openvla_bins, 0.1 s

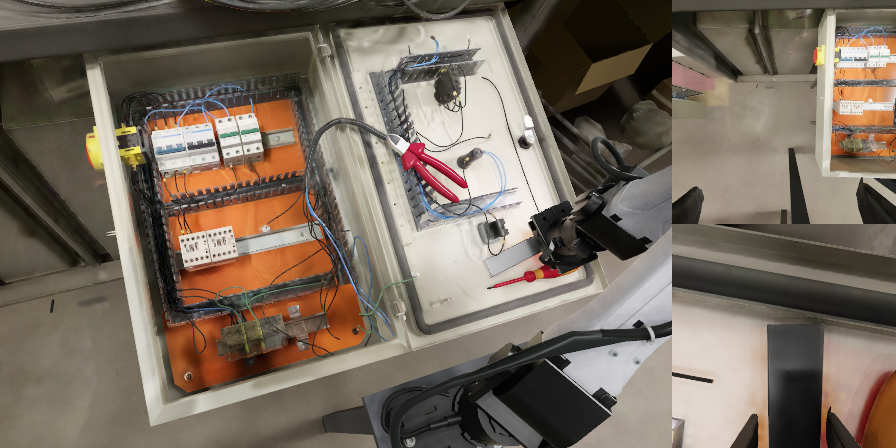R 361 29 823, 7 11 99, 41 90 -13, 39. L -359 -45 217, -28 -7 96, 94 -20 26, 92. Camera 549, 15 -40 -91

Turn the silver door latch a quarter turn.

128 128 127 128 128 128 128 128 128 128 128 128 128 255
